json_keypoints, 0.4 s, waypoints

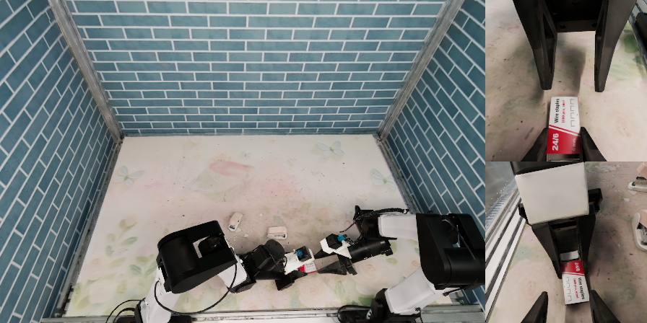R 155 -166 48, -13 86 -50, 99 8 -11, 41. L 154 -117 13, 15 -85 -50, -98 -18 1, 31. Camera -142 87 880, 64 -3 -77, -3 -100 2
{"right": {"points": [170.6, -269.1, 107.4, 125.4, -168.3, 51.5, 185.6, -163.5, 44.5]}, "left": {"points": [135.2, -14.8, 73.2, 128.6, -121.6, 13.3, 178.8, -112.3, 12.9]}}

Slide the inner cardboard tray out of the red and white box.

{"right": {"points": [181.2, -263.8, 105.0, 132.7, -169.9, 40.7, 191.6, -158.9, 40.2]}, "left": {"points": [133.5, -13.2, 74.2, 126.8, -117.8, 10.6, 175.9, -108.9, 10.4]}}
